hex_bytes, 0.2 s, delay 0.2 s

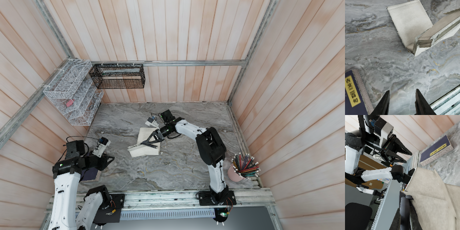R -145 707 383, -85 16 -50, -19 80 57, 12. L -343 728 299, 34 79 50, 89 -10 -45, 37. Camera 900, 0 77 63, 100 1 0

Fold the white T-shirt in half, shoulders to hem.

987A3970480C8F69FDFFF7F68078067EF7EA7FE9B7
